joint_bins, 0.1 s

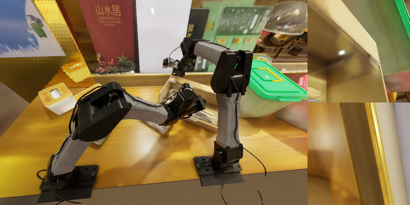R joints 7 130 120 -58 -15 -71, 519 -194 121, 32 32 -89, 94 -21 26, 0. L joints -68 132 89 33 -5 -64, 253 -296 150, 43 -88 -18, -34 -34 88, 0. Camera -76 -3 543, 65 -7 -76, -8 -100 3

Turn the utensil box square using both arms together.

128 128 127 128 128 129 0 128 128 129 128 127 128 0
